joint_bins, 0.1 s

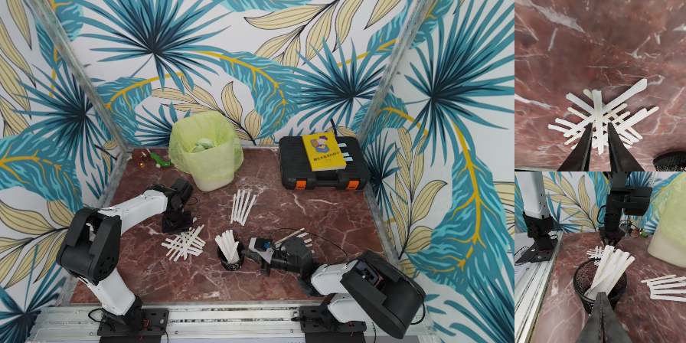R joints 42 77 6 58 -31 -10, 174 -36 106, 27 94 -22, 96 -27 3, 0. L joints -19 101 64 -52 0 -32, 285 204 26, -2 1 -100, 22 -98 -1, 23. Camera -95 -62 877, 62 -2 -79, -2 -100 1

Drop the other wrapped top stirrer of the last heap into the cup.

128 128 128 127 128 128 0 128 129 126 132 128 125 65
